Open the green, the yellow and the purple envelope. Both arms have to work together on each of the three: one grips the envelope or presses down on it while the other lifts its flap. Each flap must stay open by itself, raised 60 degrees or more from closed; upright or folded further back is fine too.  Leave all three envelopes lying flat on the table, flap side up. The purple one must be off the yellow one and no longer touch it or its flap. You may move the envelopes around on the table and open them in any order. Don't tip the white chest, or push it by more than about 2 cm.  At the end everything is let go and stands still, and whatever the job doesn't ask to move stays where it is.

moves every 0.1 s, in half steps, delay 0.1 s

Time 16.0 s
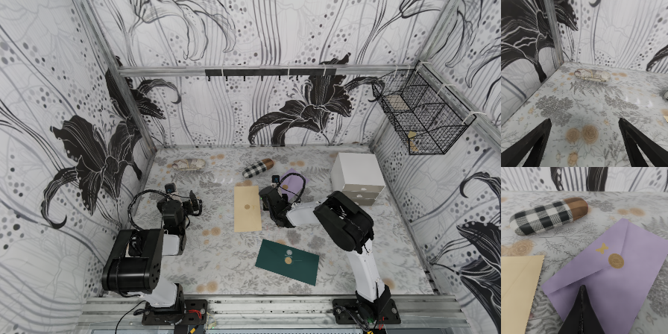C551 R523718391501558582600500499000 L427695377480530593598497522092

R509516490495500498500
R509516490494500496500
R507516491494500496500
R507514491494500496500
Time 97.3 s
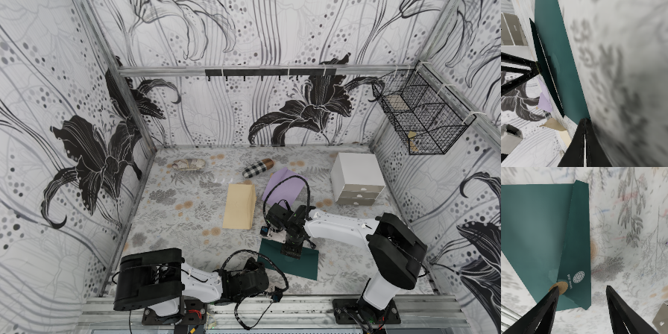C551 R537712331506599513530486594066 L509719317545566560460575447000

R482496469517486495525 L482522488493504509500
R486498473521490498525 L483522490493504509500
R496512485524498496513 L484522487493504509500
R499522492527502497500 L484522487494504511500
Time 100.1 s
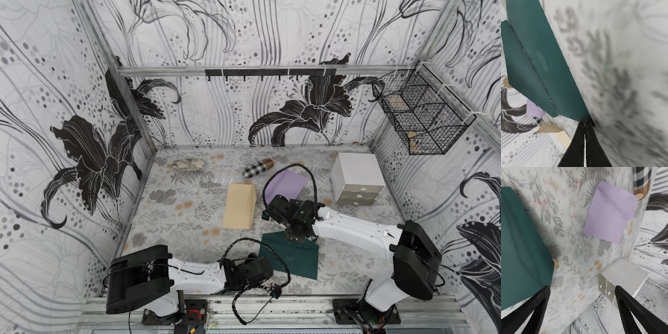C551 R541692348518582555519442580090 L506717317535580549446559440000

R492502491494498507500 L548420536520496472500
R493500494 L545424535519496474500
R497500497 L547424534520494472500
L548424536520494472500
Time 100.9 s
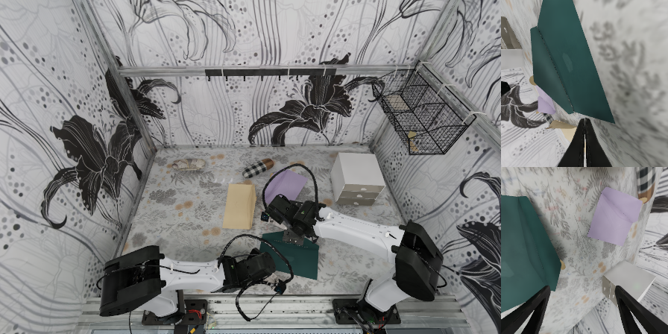C551 R539692346515584552520446581090 L511710320540575553451566443000

L510488509506498493500
L504496505
hold
hold
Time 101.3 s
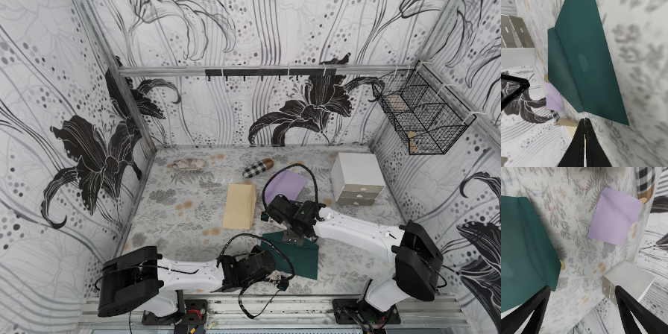C551 R539692346515584552521446581090 L512707321543571556455571445000

L499504498
L499504498
L499504498
L499504498
L499504498
L499504498
L499504498
L499504498
R510496493499502498500 L485492496498498501514
R520494487498504501500 L473482492498498501513
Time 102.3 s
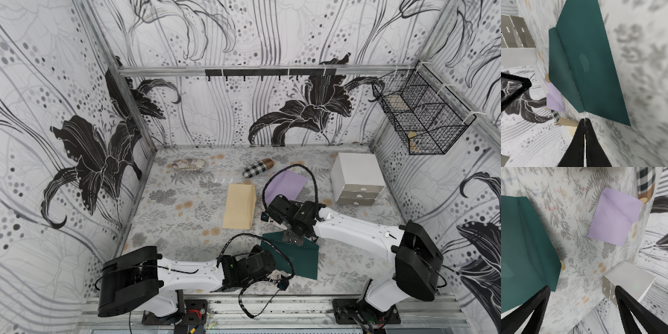C551 R539692346515584552520446581090 L512706322543571556455571445002

R541490474498506501500 L448466485496496500540
R559486459496510502500 L429456483496492500540
R554488464494510502500 L429472481494492502535
R556490463494510501500 L420490480492492508540
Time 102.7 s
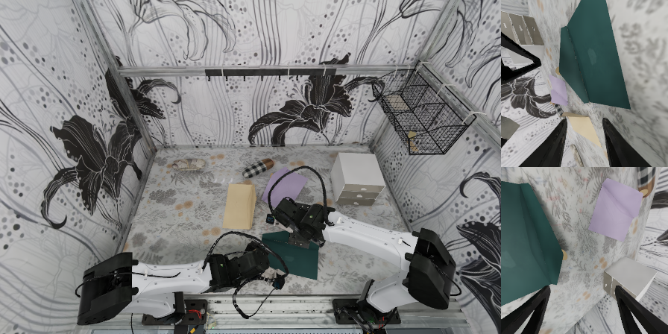C551 R544690342514584553522445581090 L508698321546568557459573446052

R554496464492510501500 L417502479491492510535
R554500459491510499500 L418502481491490510518
R539500470492510501500 L438504483492492508500
R535500476492510501500 L446510486493492509500
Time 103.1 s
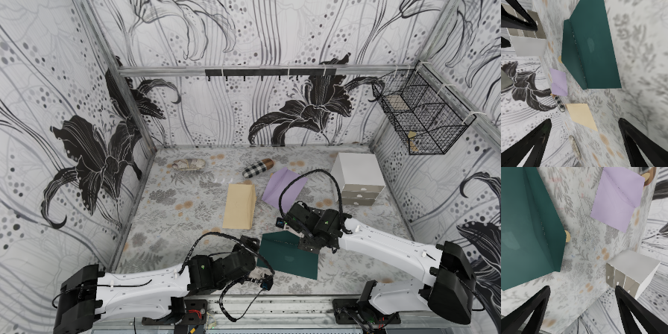C551 R551688337514584552524446581090 L499693318545568558461573444091

R534504477491510499500 L450512489493492509500
R535504476491510499500 L452508490494492507500
R532502478492508501500 L457504490495492504500
R528502479492508501500 L462508492496494506500
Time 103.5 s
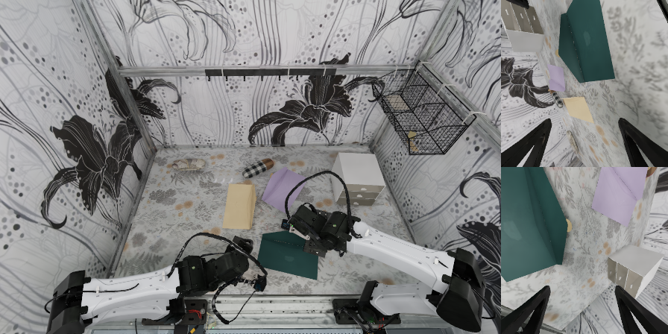C551 R555687334515585551526447580090 L494692317543570557461571442091

R523504483492508501500 L466510493496494506500
R522504484491508499500 L467508495496494506500
R522506484493508499500 L469506494497494503500
R523504483493508499500 L470504496497494503500
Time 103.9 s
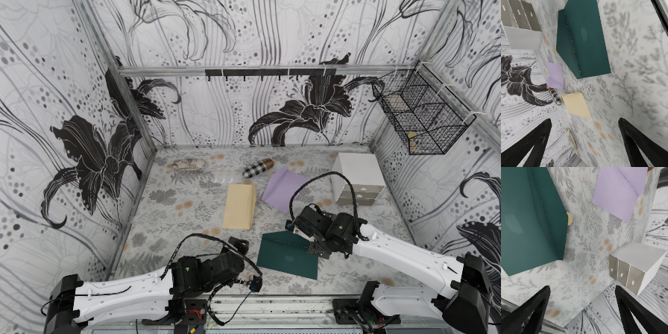C551 R558686332515585550528448581090 L490691316541571557460570441091

R518504486494506501500 L477504497496494502500
R513504490494506501500 L481508497497494503500
R510508493494506501500 L487508499
R508508494493506499500 L490506498
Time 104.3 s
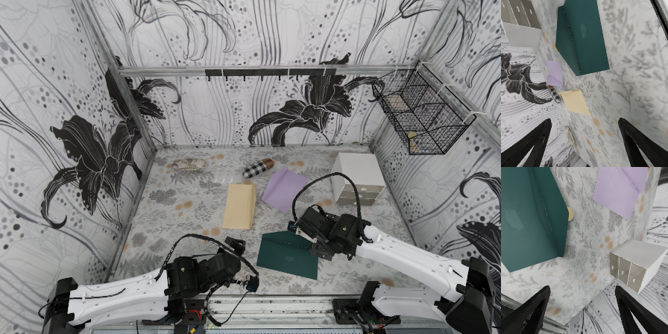C551 R559686331515585550528448580090 L488691316540571557461570440091

R508508494493506499500 L491504499
R507506495494504501500 L491504499
R505506496496504500500 L493504499
R503504497 L496504500
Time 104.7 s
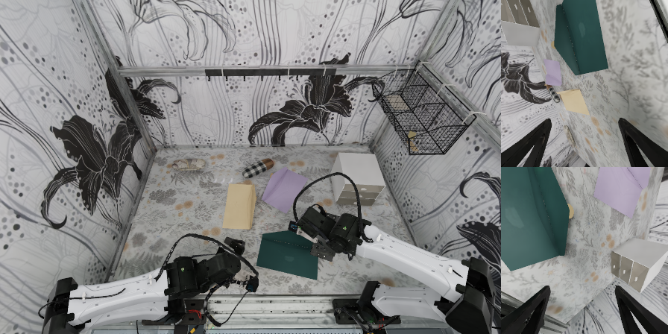C551 R560686331516586548530449581090 L487691315540572557461569439091

L496504500
L497502499
hold
hold
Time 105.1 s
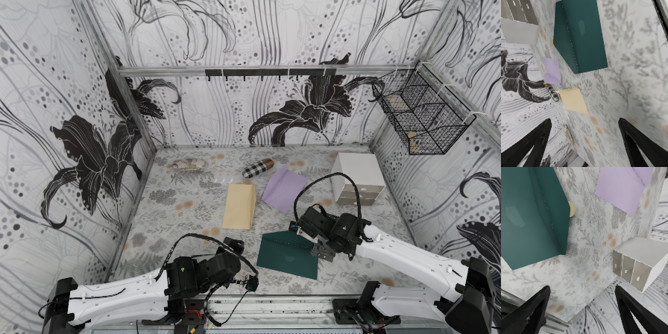C551 R560687330517587547530450581090 L487691316539572557462569438091

hold
hold
hold
hold
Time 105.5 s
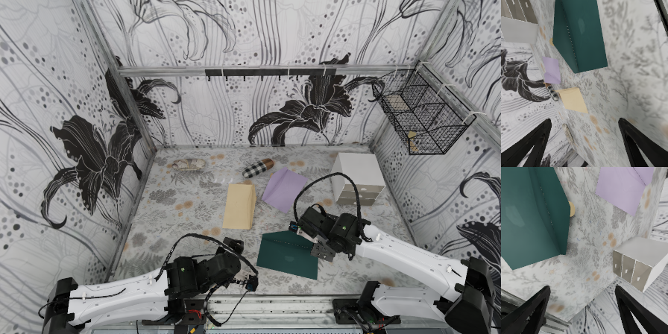C551 R560687330517587547530450581090 L487692316538572558462569438091

hold
hold
hold
hold
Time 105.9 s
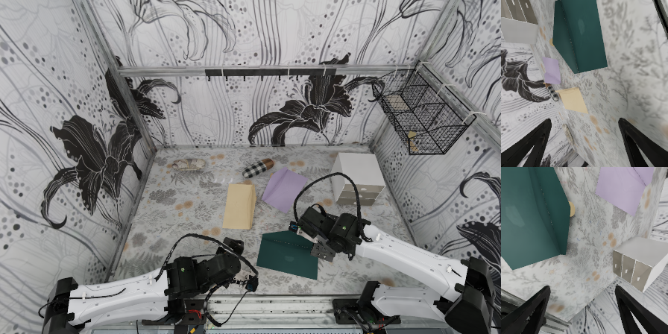C551 R560687330517587547530450581090 L487692316538572557462569438091

hold
hold
hold
hold
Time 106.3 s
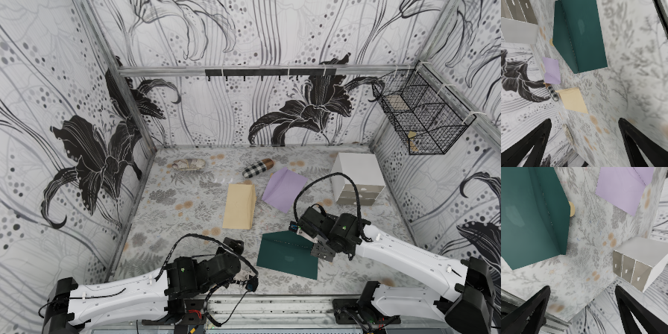C551 R560687330517587547530450581090 L487692316538572557462569439091

done
